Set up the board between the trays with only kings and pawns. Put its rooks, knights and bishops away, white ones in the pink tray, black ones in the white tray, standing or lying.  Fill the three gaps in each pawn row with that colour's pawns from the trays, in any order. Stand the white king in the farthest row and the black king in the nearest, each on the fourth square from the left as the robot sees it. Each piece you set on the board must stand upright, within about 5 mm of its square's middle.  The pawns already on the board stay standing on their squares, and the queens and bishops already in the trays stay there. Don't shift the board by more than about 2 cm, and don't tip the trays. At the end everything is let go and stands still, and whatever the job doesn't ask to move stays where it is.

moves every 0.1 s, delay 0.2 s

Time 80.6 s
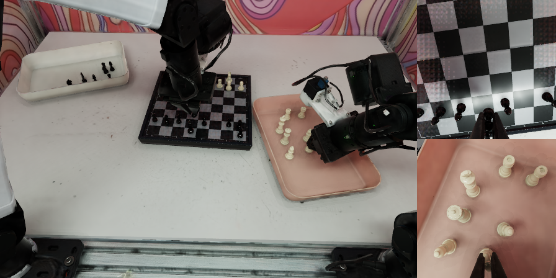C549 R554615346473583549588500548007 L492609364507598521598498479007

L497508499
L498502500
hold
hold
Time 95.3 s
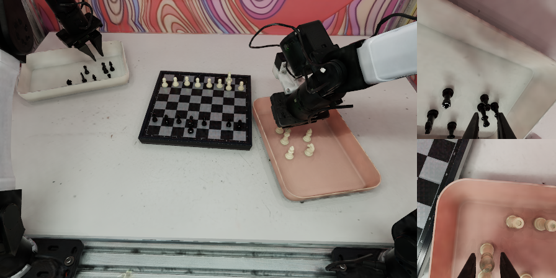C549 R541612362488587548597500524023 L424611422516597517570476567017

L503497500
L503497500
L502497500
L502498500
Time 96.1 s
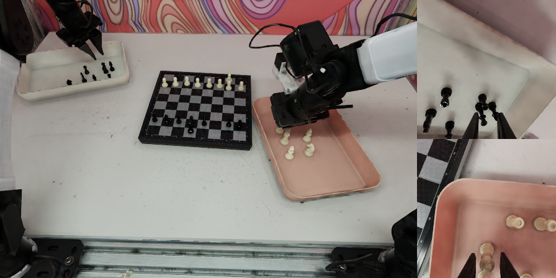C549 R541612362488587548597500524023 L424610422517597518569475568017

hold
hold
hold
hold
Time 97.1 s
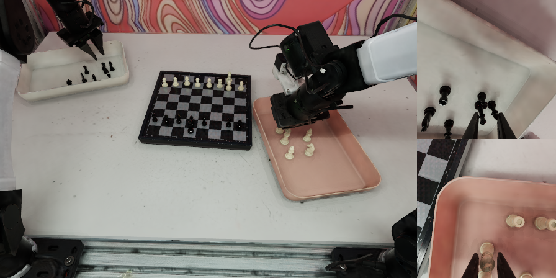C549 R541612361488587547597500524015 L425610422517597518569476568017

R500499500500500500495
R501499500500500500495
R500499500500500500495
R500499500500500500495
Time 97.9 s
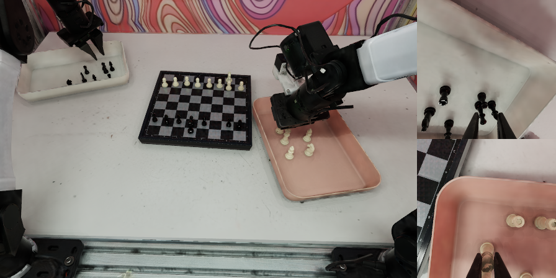C549 R541612360489588546597500524012 L425610422517597518569476568017

R489433512 L503512500
R484442513501499500500 L503511500
R473469519498497498500 L502510501
R464489525496496497500 L502510501
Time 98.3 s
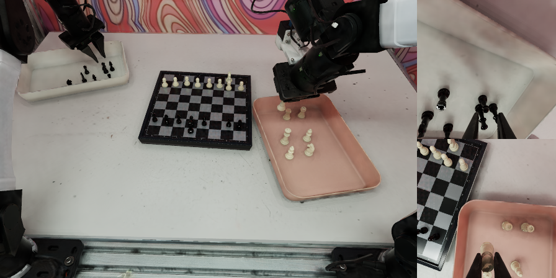C549 R538591366486585550597501525012 L425613422517597517569476568017

R452501537496495497500 L501509500
R444501545498495498500 L501508500
R438495552501495500500 L501507500
R436492554502494501500 L501505501
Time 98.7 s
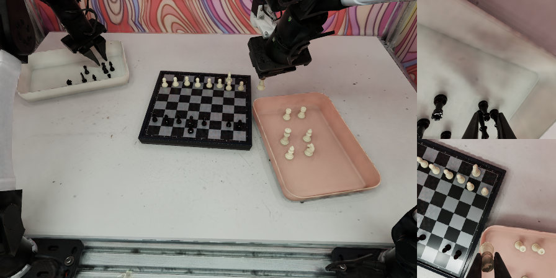C549 R524590377486588545595500531012 L425616422517597517569476568017

R441493549501494501500 L501503501
R445495544500494500500 L501503500
R456502533499495499500 L501503499
R464508524498494499500 L501503499
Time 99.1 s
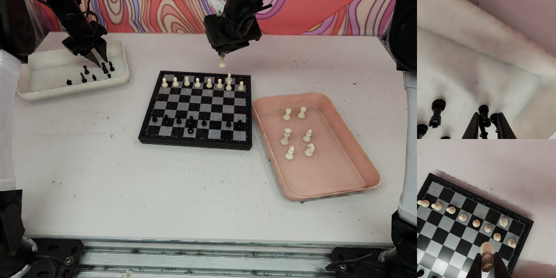C549 R504588397482587547594500535012 L425616422517597518569476568017

R478524511497495498500 L501503498
R486535506498496498500 L501503498
R492538501498497498500 L501501499
R492537502500497500500 L501498501
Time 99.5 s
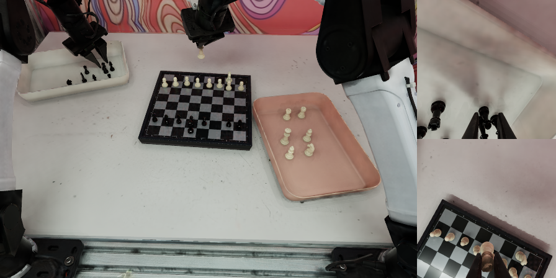C549 R495594404482588545593500538012 L425618422517597517569476568017

R492529504502497501500 L500497501
R492522505503497502500 L500497501
R491513506503497503500 L499497500
R491509506503497503500 L499496500
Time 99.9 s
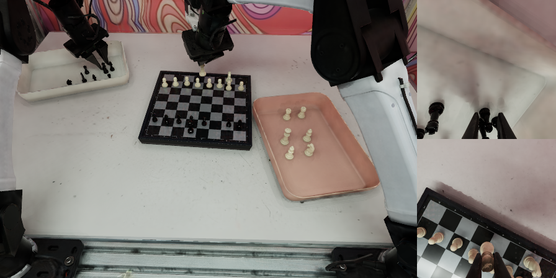C549 R496604403483589542592499538012 L426618422517597517569476568017

R492506505503498502500 L499497500
R493505503502498501500 L499497500
R494505503 L499497500
R494505502 L499497500
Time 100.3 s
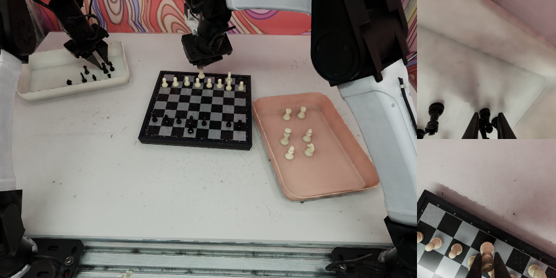C549 R495605404482588544592500539012 L426618422517597517569476568017

R494505502 L499497500
R495504502 L499497500
R497501502 L499497500
R498499501 L499497500
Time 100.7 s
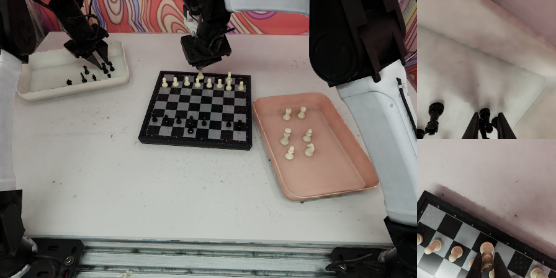C549 R494606404482588544592500539012 L426618422517597517569476568017

L500497500
L500497500
L500497500
L500497500
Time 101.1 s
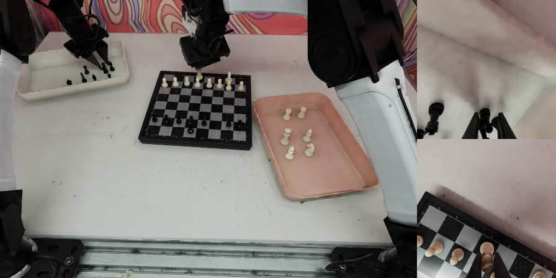C549 R494607404481588544592500540012 L426618422517597517569476568017

L500497500
R500501499 L500498500
R500502499
R500503499500500500514
R500503499500500500512
R501503498500500500507
R501503498
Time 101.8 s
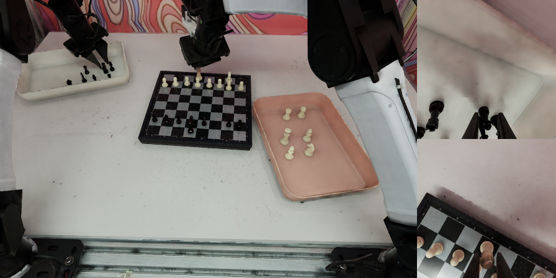C549 R493606405481587545592500540024 L426617422517597518569476568017

R501502498
hold
R501490499
R501482499
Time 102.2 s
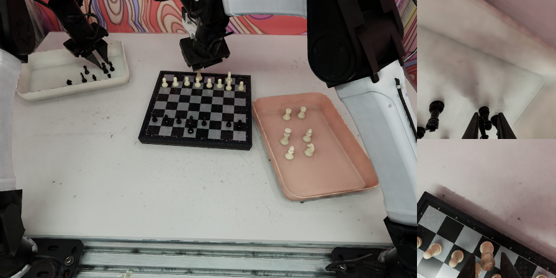C549 R493607404481587545592500540024 L426617422517597517569476568017

R501463499
R500444500
R501444500
R506460496498500499500
R520493490492501495500
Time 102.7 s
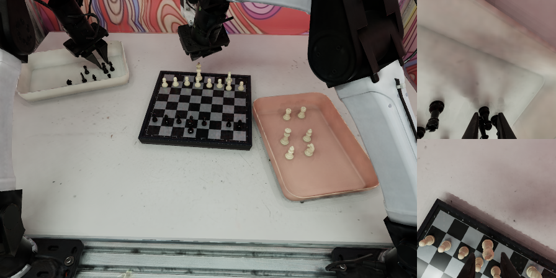C549 R492593407478585548592501540024 L426617422517597517569476568017

R530512490490502494500
R544530492487503493500
R556538495486505493500
R555526499489506495500
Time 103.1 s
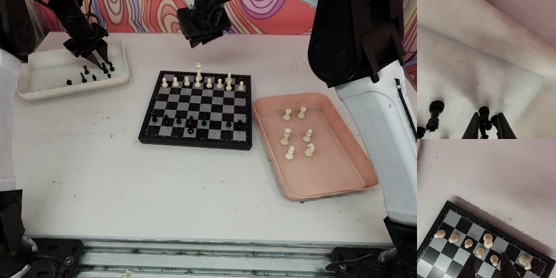C549 R496596403482589541591500541024 L426617422517597517569476568017

R545510502493505498500
R525494503
R513488502
R504484501502499502500
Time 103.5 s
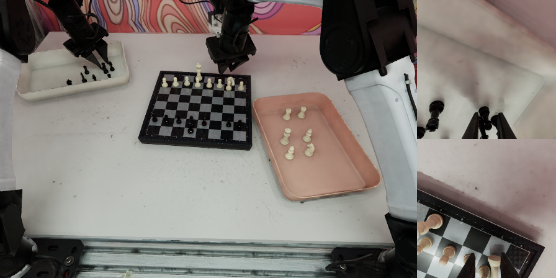C549 R513610403491595529594499534024 L426617422517597517569476568017

R502482501503500502500
R502482502503500502500
R503482502502500502500
R503482501
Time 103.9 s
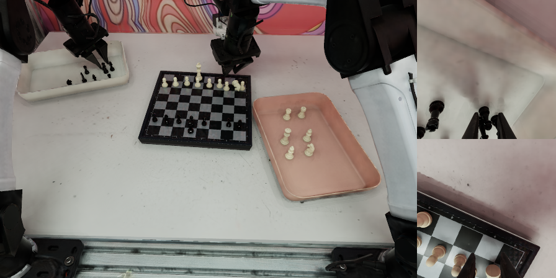C549 R513610403490595529594499534024 L426617422517597517569476568017

R503482500
R502483500
R502487499
R502495499
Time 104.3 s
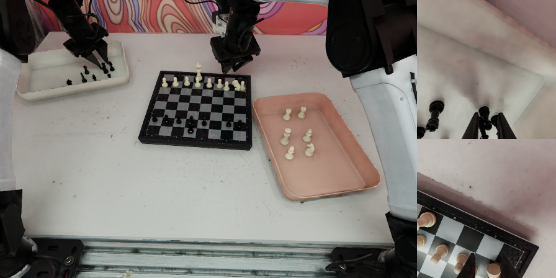C549 R513607403489595530594500535024 L426617422517597517569476568017

R502501499
R501503500
R501502501
R501502502
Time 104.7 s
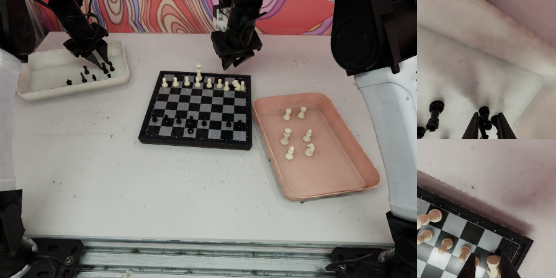C549 R513605402489595530594500535024 L426617422517597517569476568017

R500502502
R500502502
R500502501
R500503501
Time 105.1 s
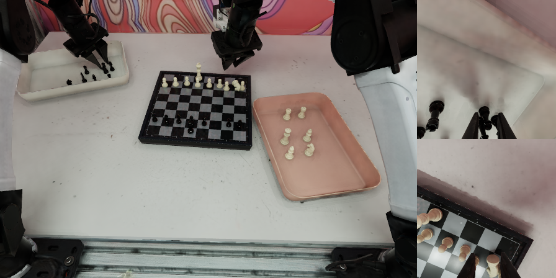C549 R513605402488595530594500535024 L426617422517597517569476568017

R501503501
R501503501
R500504500
R500503500
R499504499
R499504499
R500501499500497499518
R500498498499494499518
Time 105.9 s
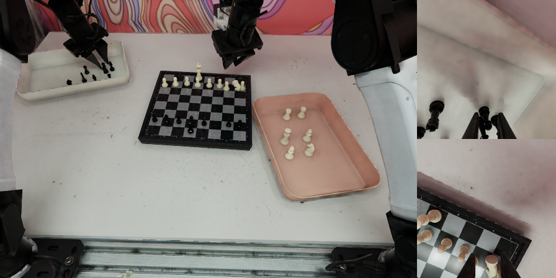C549 R513605403488594531594500535024 L426617422517597517569476568017

R501495497498486498510
R502493495497480497500
R504495493496472495500
R505500489495465493500
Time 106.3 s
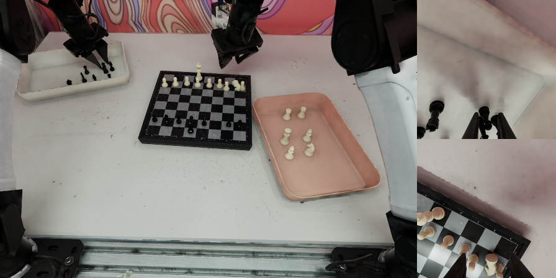C549 R513602403486594530590499544041 L426617422517597517569476568017

R506504485494458491500
R506506482494454490500
R506507481494450489500
R507507480495448489500
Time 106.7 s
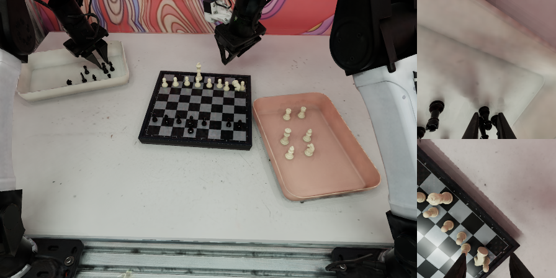C549 R514600402483596523569495572041 L426617422517597517569476568017

R507509479496447489500
R509510478496448488500
R509511480498450489500
R508511482498452490500
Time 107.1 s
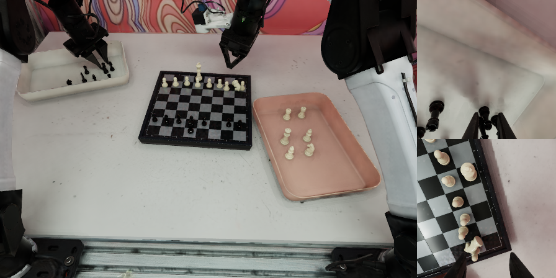C549 R515600399484598514526491596041 L426617422517597517569476568017

R507512483499458491500
R507513483499462492500
R507513485498471493500
R506509488499478495500
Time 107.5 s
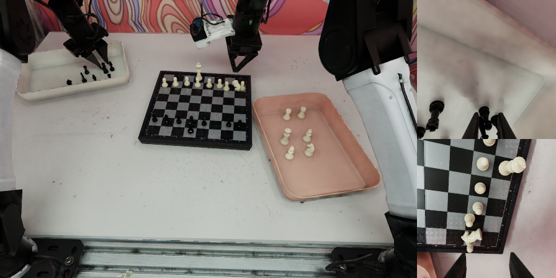C549 R516602397486598510484488598041 L426617422517597517569476568017

R504502492500486497500
R504502492499492497500
R503498493499496498500
R503497493499497498500
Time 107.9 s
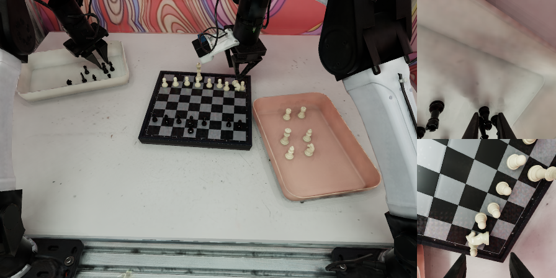C549 R517605396487599507467489594041 L426617422517597517569476568017

R503497494
R503497493
R503497494
R503497494
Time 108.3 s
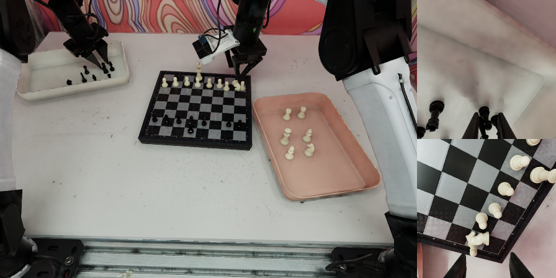C549 R517605396487599507465489593041 L426617422517597517569476568017

R503496495
R502496497
R501496498
R500497500
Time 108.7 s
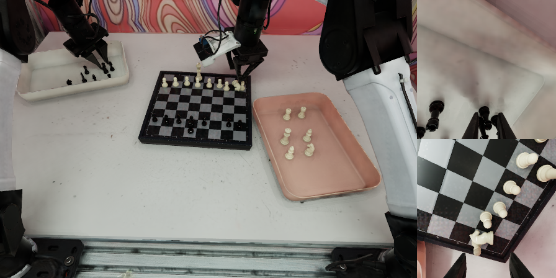C549 R518605394489599506465491593041 L426617422517597517569476568017

R500498500
hold
hold
hold
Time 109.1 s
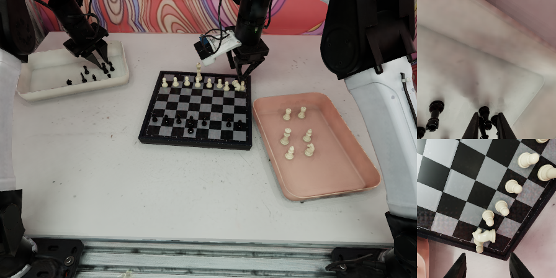C549 R518605394489599506465490593041 L426617422517597517569476568017

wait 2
R500502500
R499504500
R499506500
R499508501
R498510502501501500500
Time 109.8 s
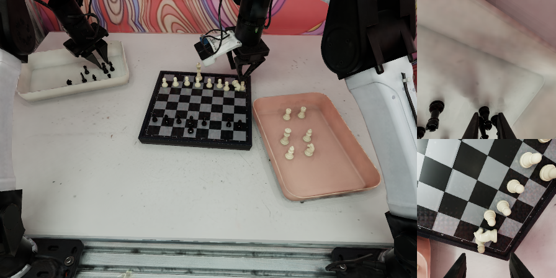C549 R519605393489599505465492593041 L426617422517597517569476568017

R498510503
R497511505
R497511504
R496510505501501501500
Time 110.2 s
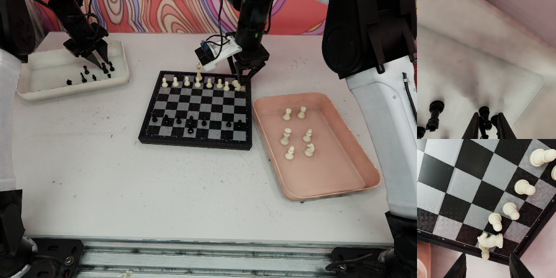C549 R519609393490599504465493593041 L426617422517597517569476568017

R496510504
R496509504
R496512503
R497512502
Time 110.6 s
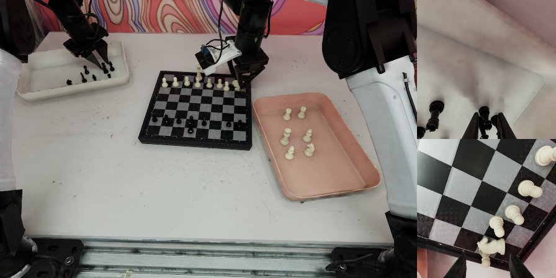C549 R519610393490599504465492593041 L426617422517597517569476568017

R497511503
R497510503
R497509503
R497509502
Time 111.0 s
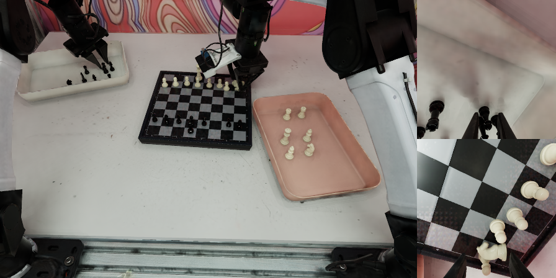C549 R519612393490599505465492593041 L426617422517597517569476568017

R497508502
R497507502
R497507502
R497507501
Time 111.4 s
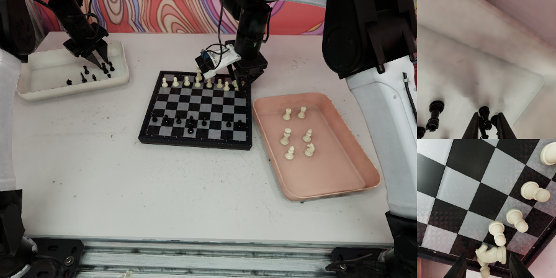C549 R519613393490599505465492593041 L426617422517597517569476568017

R497506501
R498506501
R498506500
R498506500
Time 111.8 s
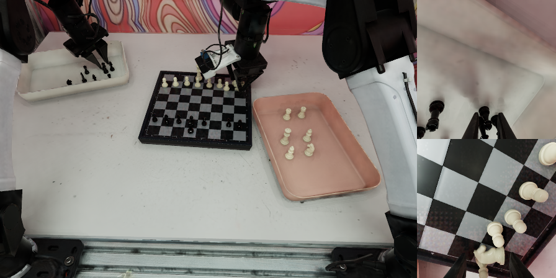C549 R519613394489599506465491593041 L426617422517597517569476568017

R499505499
R499505498
R499505498
R500505498
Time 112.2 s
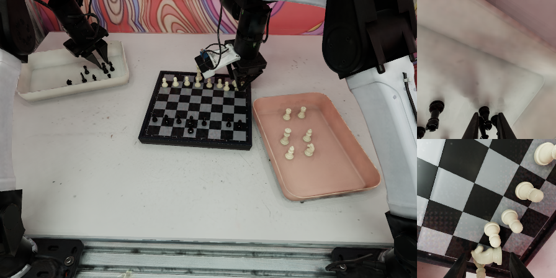C549 R519613394489599506466490594041 L426617422517597517569476568017

R500505499
R500505499
R500503499
hold
